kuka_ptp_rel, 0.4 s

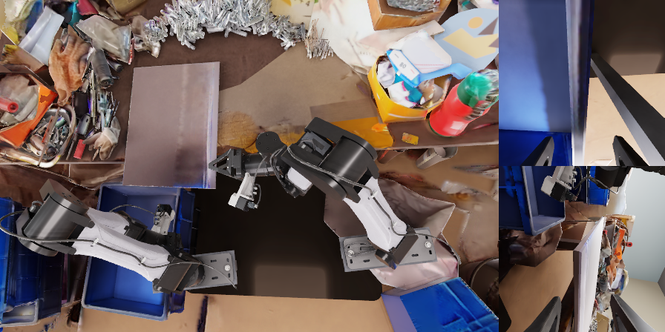R joints 43 129 41 68 -38 -105, 254 149 21, 13 95 -27, 1 27 96, 51. L joints 51 125 22 4 0 60, 74 340 -146, -12 -13 -98, -14 -98 15, 56. Camera 10 -3 873, 27 8 -96, -11 -99 -11

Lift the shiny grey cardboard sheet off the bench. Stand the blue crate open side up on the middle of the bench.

R: PTP_REL {A1 1.95, A2 1.60, A3 2.00, A4 0.33, A5 2.92, A6 1.12}
R: GRIP(49.9)
L: PTP_REL {A1 0.47, A2 4.08, A3 0.95, A4 2.67, A5 0.05, A6 0.62}
